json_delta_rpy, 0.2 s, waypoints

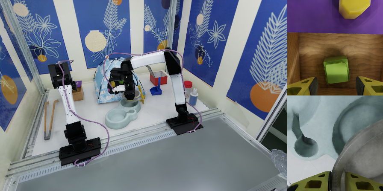R 199 -27 119, 11 -8 -99, 95 -29 13, 14. L 527 355 57, 29 -1 -96, -2 -100 1, 41. Camera -586 180 670, 78 -30 -55, -35 -94 0

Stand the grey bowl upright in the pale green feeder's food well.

{"right": {"position": {"x": 11.4, "y": 12.3, "z": 0.9}, "rotation": {"roll": 2.1, "pitch": -3.0, "yaw": 1.9}, "grip": 0.00}, "left": {"position": {"x": -0.5, "y": -0.5, "z": -2.4}, "rotation": {"roll": 0.0, "pitch": 0.0, "yaw": 0.1}}}
